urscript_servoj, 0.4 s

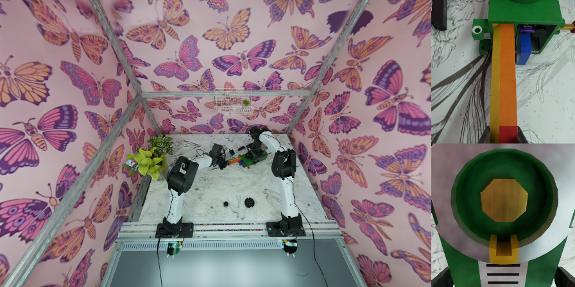R joints 12 139 127 -78 0 79, 460 -204 63, -1 0 -100, -92 -39 1, 91. L joints -31 120 76 -9 25 29, 406 -15 55, 27 -64 -72, -92 -38 -1, 21. Camera -114 77 889, 65 0 -76, -1 -100 0
servoj([0.2073, 2.4292, 2.2122, -1.3583, -0.0003, 1.3843]) # right
rq_move(3) # right
servoj([-0.5334, 2.0894, 1.3338, -0.1496, 0.4288, 0.5045]) # left
rq_move(197) # left

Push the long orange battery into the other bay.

servoj([0.1997, 2.4198, 2.1847, -1.3189, -0.0032, 1.3855]) # right
rq_move(0) # right
rq_move(205) # left
